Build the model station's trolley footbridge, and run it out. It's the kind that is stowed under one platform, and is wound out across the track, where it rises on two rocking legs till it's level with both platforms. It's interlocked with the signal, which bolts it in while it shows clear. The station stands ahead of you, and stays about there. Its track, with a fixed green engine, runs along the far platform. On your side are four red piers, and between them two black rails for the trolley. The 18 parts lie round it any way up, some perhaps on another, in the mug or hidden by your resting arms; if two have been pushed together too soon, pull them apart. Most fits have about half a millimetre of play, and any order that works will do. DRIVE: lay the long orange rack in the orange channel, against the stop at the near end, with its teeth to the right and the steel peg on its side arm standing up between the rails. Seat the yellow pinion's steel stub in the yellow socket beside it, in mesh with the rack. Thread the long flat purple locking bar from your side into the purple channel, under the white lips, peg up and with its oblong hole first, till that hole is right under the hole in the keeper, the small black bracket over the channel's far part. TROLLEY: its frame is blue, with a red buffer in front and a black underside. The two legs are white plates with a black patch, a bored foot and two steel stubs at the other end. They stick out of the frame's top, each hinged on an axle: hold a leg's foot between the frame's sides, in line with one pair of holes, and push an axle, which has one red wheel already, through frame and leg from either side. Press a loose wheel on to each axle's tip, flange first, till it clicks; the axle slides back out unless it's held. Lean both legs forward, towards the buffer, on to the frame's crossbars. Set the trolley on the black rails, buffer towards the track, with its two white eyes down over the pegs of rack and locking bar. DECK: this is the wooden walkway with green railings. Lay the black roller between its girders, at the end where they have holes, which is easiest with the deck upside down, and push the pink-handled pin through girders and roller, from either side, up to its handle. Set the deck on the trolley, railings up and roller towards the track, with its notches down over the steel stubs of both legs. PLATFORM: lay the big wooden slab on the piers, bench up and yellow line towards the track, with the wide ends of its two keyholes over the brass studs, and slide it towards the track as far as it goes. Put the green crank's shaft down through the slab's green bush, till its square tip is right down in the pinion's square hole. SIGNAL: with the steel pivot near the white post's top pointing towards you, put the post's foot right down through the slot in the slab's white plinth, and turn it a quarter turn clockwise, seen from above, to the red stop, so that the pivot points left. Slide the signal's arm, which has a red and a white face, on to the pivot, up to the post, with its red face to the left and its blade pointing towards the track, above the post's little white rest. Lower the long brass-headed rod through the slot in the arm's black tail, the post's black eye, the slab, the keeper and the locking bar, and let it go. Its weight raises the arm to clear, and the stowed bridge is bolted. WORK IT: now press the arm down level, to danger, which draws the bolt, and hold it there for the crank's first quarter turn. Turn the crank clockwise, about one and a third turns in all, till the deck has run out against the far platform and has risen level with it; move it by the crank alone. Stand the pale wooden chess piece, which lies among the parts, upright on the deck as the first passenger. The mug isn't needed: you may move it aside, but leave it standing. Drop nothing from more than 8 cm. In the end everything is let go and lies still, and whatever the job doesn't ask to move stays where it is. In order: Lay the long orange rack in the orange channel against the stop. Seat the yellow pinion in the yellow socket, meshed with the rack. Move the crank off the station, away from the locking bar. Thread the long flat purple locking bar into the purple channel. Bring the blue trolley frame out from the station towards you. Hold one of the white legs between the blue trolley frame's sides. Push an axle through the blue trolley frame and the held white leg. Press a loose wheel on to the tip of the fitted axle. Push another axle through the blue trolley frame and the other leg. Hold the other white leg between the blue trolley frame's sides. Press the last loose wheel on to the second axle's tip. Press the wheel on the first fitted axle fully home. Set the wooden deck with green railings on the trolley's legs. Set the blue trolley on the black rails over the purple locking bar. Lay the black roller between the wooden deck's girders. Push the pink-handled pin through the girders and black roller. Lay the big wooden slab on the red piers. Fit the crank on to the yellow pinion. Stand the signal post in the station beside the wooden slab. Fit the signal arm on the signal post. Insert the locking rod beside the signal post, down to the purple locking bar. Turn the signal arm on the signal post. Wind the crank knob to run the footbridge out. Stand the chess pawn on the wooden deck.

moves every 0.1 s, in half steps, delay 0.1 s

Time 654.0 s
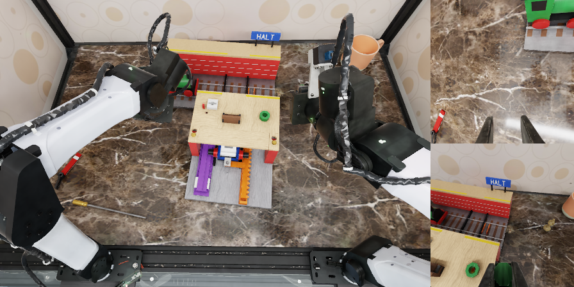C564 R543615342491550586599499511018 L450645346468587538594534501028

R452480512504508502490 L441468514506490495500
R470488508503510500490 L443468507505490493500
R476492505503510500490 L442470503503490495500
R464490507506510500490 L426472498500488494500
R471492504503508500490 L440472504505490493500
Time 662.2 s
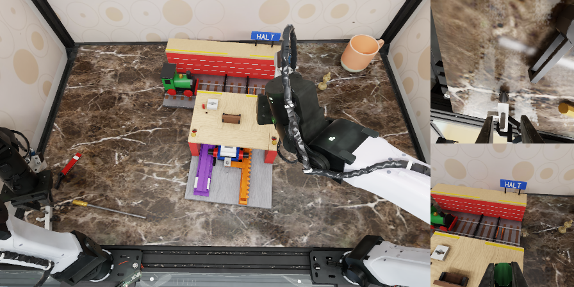C564 R531619343494548588600499507018 L384667288498594467595512529028

R494508500 L490510506507498505500
R494508500 L490514504505498506500
R494510500 L490516504505498506500
R494508500 L490514504504498505500
R494504500 L488514505504500505500
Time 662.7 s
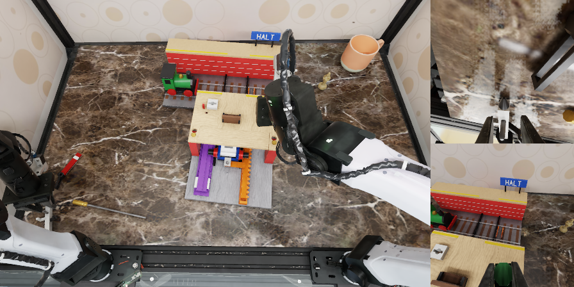C564 R531621343494548588600499507018 L384670287498595468595512529028

R494500500 L488516505504500505500
R496502498 L491518502
R496502498 L491514502
R496502498 L490510504
R496500498 L490508504
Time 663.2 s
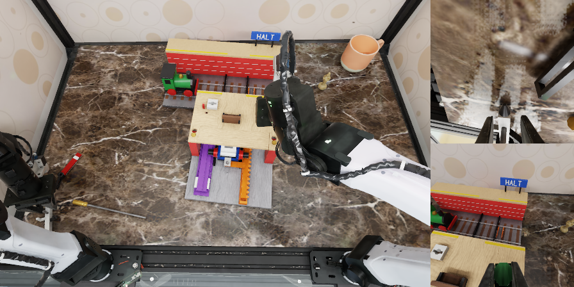C564 R531621344494547588600500507018 L383671288497595469595513529028

R496502498 L493506504
R496502498 L494506502
R496502498 L494506502
R496502498 L494506502
R496500498 L494506502
L494506502
L494506502
L496504501
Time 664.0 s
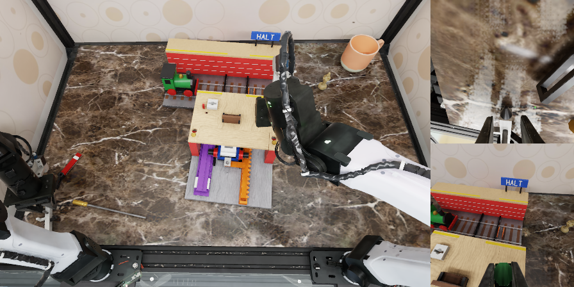C564 R530621343494547588600500507018 L383672288496595470595513529028

L496502501
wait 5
R500504500 L497500497
R502508499 L497500497
R499512498 L499502496
R499518498 L499502496
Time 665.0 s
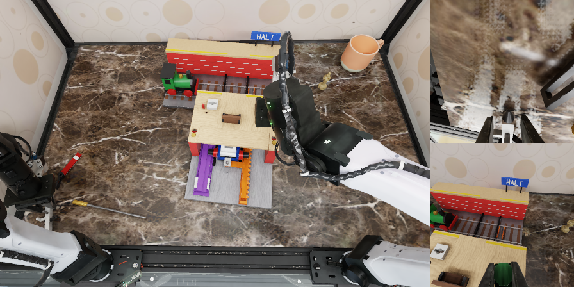C564 R530621343494547588600500507018 L382672288496595470595513529028

R502524499 L499502496
R500500500 L500500500
R500500500500500500490
hold
hold
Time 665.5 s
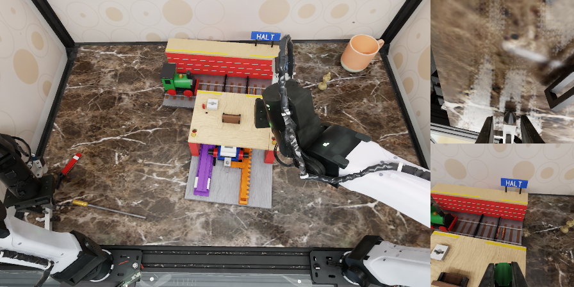C564 R530621343494546589600500507018 L382672287496595470594514530028

R501498502 L502500499500500500471
R501494502 L503502497500500500471
R501494502497498500490 L503502497500500500488
R501492502494498500490 L503502497500500500488
R500492500492496499490 L503502497500500500488
